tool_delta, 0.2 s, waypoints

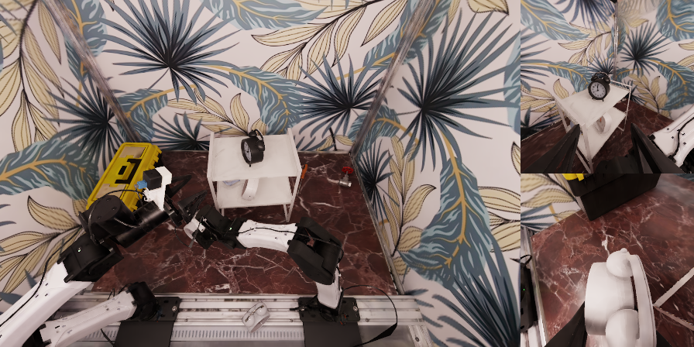R -220 775 338, -67 68 30, 52 13 84, 42. L -164 456 318, 71 1 70, 70 -2 -71, 65. Camera 889, 1 78 62, 100 -1 0

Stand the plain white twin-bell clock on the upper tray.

R530503451503505498481 L500500500500500500501
